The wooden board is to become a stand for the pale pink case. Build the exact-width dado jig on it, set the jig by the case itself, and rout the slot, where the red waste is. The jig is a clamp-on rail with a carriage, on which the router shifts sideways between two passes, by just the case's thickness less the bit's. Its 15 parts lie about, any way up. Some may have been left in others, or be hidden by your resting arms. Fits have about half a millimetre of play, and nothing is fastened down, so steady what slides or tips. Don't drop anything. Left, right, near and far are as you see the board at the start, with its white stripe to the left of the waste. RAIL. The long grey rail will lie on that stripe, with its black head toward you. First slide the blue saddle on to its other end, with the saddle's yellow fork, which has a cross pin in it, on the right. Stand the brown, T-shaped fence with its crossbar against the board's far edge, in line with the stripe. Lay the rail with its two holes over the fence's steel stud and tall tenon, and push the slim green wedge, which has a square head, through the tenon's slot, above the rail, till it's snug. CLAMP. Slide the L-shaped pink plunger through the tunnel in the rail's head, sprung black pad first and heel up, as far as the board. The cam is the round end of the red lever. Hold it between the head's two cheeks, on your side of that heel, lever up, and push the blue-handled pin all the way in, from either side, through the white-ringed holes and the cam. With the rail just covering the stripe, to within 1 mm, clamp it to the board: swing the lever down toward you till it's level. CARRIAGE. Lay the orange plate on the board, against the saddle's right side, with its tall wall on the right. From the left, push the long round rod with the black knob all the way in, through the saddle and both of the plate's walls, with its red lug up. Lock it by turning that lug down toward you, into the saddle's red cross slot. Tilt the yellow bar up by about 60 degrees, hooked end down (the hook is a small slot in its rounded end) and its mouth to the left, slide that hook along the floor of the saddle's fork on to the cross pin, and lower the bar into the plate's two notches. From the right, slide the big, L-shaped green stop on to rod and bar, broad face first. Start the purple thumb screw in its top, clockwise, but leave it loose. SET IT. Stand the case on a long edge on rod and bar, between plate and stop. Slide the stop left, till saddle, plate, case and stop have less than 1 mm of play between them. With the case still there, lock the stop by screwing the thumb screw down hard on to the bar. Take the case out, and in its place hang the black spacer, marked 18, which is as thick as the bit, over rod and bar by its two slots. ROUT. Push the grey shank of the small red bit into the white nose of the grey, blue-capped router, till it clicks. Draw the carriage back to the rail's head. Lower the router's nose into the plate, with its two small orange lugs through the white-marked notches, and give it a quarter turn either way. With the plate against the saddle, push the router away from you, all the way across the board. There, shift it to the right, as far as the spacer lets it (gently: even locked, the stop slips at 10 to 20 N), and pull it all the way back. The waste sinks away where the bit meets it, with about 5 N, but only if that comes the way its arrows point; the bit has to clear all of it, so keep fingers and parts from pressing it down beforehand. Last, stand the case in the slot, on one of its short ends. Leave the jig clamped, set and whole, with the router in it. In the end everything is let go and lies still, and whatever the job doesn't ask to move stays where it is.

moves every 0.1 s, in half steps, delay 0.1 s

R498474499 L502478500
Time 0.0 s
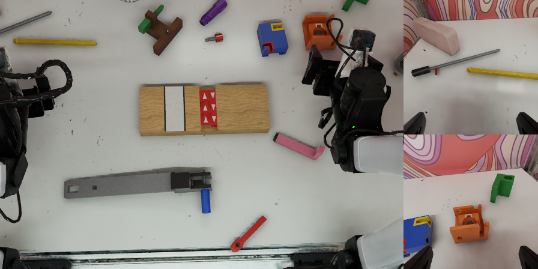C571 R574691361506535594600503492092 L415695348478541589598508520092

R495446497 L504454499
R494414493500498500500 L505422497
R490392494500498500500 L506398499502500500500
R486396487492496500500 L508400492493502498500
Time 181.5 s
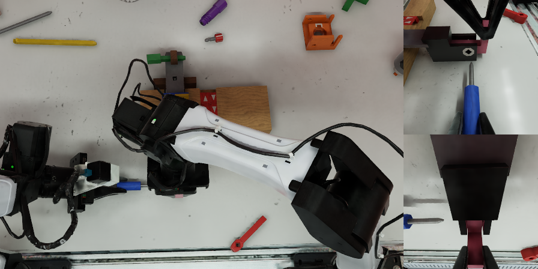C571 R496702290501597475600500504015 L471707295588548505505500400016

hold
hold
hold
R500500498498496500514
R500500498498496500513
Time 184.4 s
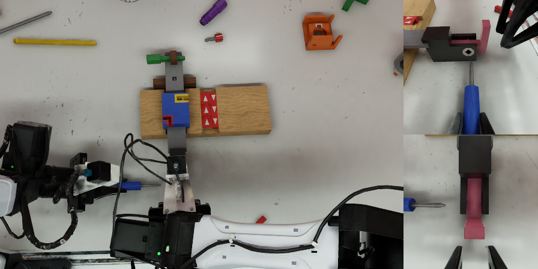C571 R497703285498590543600499506027 L471707295588548505505500400016

hold
hold
hold
hold
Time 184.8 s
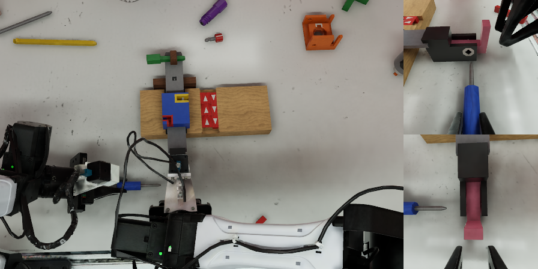C571 R497703285497590544600501504027 L471707295588548505505500400016

R500500500500498498473
R500500500500498498473
R500500500500498498490
hold
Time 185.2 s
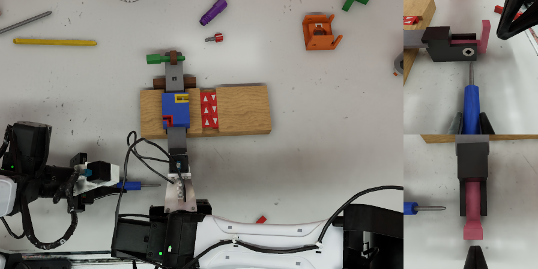C571 R497703285497590544600501504000 L471707295588548505505500400016

hold
hold
hold
hold
hold
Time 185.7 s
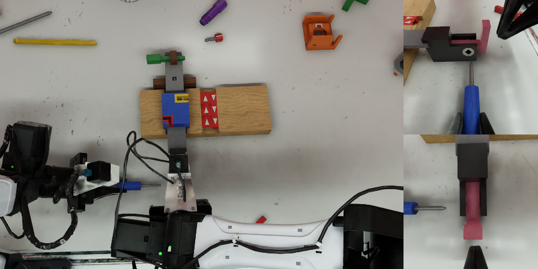C571 R497702285498590544600501505000 L471707295588548505505500400016

hold
hold
R498502509
R498502517
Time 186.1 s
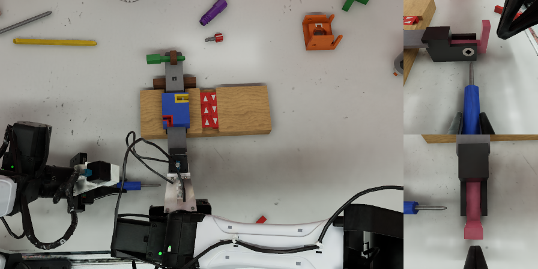C571 R497702285497590544600500505000 L471707295588548505505500400016

R497502523
R496502528
R495502528
R492504527
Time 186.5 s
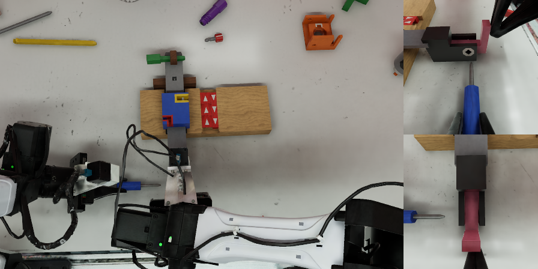C571 R497702288498590544600499505000 L471707295588548505505500400016

R492506527
R491508523
R491508521
R490508517
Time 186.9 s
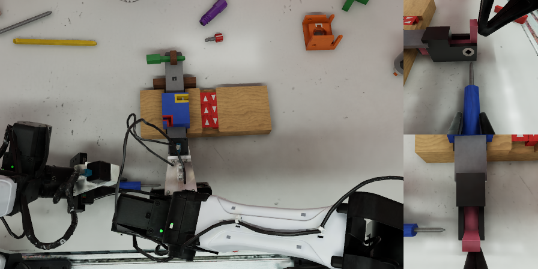C571 R497701293498589545600499505000 L471707295588548505505500400016

R492508518
R492510518
R493510512
R491510506
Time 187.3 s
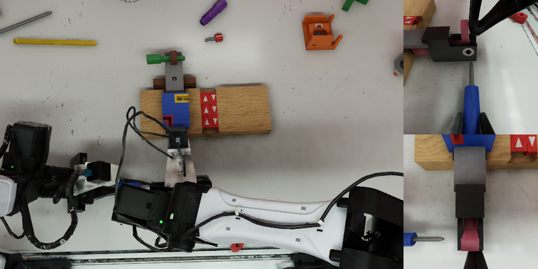C571 R497701295499589545600499505000 L471707295588548505505500400016

R492510502
R492510502
R492510502
R492510502
R492508502
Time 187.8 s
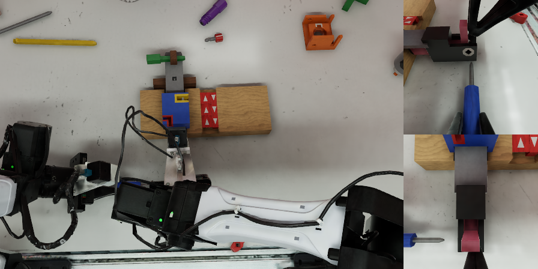C571 R497701295499589545600498506000 L471707295588548505505500400016

R495504503
R497502503
hold
hold
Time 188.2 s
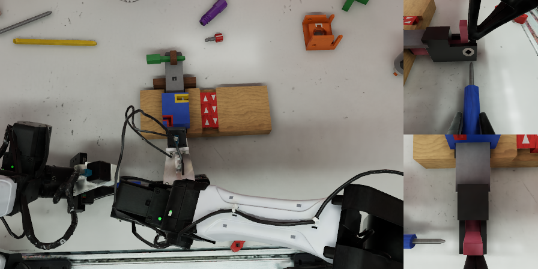C571 R496703295498590543600499506000 L471707295588548505505500400016

hold
R498496499502502501540
R497494495502500501540
R500490492502500500532
R503488487501500498507
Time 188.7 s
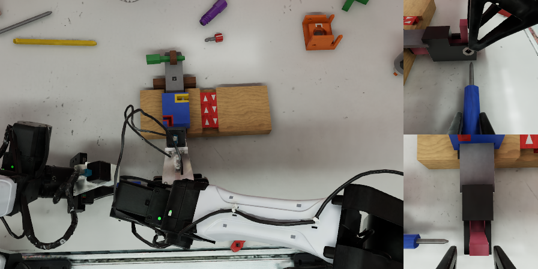C571 R496702295497590543600501506041 L471707295588548505505500400016

R506490490
R508492492
R510494491
R510494491
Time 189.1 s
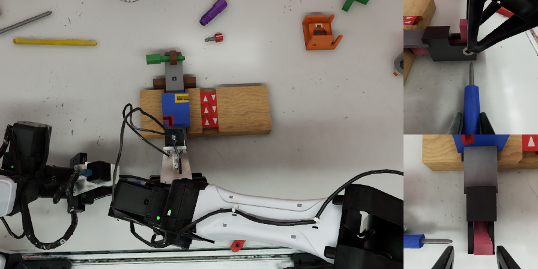C571 R495702296496590544600502506045 L471707295588548505505500400016

R510494491
R508494492
R505494495
R503494497
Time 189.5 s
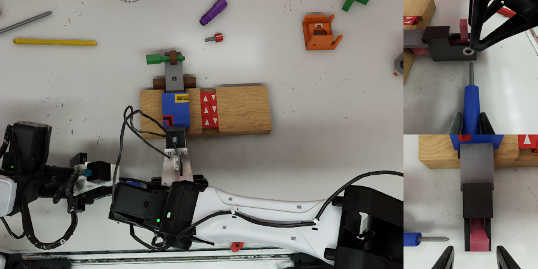C571 R496702295498590544600500505045 L471707295588548505505500400016

R502494500
R500494500
R498494499
R498494499
R498496500
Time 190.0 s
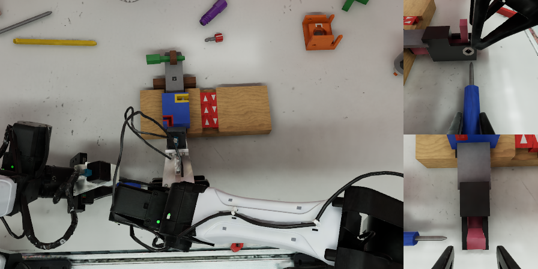C571 R496702295499590544600499505045 L471707295588548505505500400016

hold
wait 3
R499502515
R499502529496502501500
R498504542
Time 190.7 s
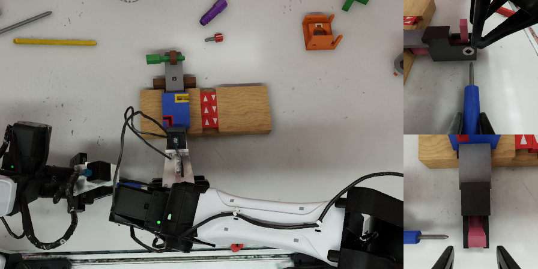C571 R496701295498590544600500505045 L471707295588548505505500400016

R494504551492500500500
R491510546490496500500
R488516536489492499500
R490526527488492495500
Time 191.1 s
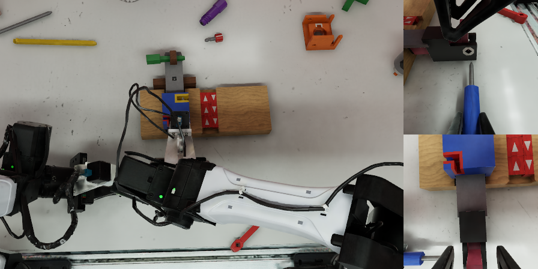C571 R496698303497590544600502502045 L471707295588548505505500400016

R493530520488492495500
R493528512488492495500
R494530508491494496500
R492534508491494496500
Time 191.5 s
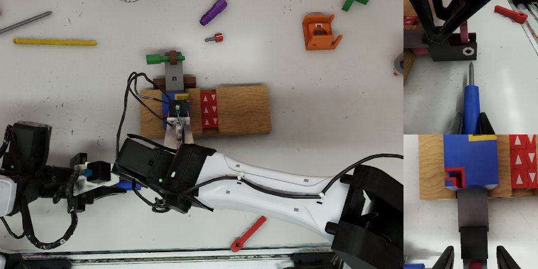C571 R496699307497591542600501503045 L471707295588548505505500400016

R494538510493496496500
R495538512493496498500
R492534510493496498500
R493532506493496498500
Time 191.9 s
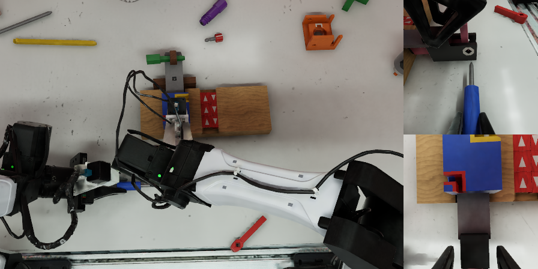C571 R496700309498591542600501504045 L471707295588548505505500400016

R496532501493496498500
R496528499493496498500
R496526499493498498500
R500526498493498498500
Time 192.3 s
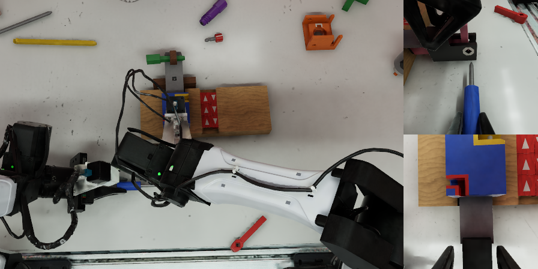C571 R495701309497591542600501504045 L471707295588548505505500400016

R500526498493498498500
R500524498493498498500
R500518498495498497500
R501510498
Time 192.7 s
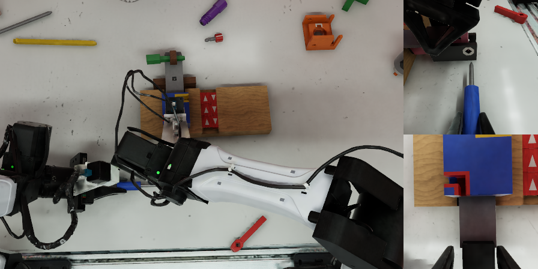C571 R495704309498592540600501505045 L471707295588548505505500400016

hold
hold
hold
R502498500500500500460
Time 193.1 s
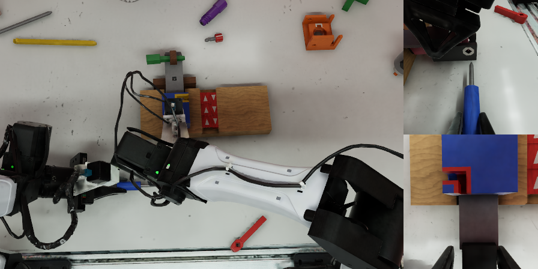C571 R495705309498592539600500506045 L471707295588548505505500400016

R502498500500500500460
R500498500500500500471
R500498500500500500471
R500498500500500500471
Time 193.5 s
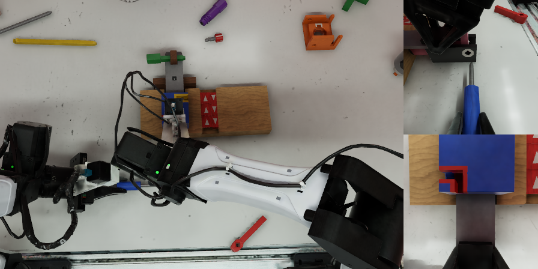C571 R495705309498592539600500505030 L471707295588548505505500400016

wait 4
R499500496
R498500490
R499500486
R498500482
R502500481498500500490
R503502477
R501502477
R503502477
R503502477
R503502479
R503502479
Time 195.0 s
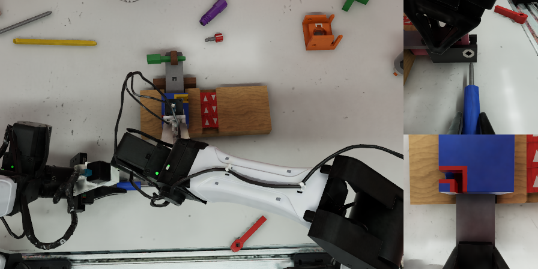C571 R495705309498592539600500505030 L471707295588548505505500400016

R503502479
R502500481
R501500487
R502500493
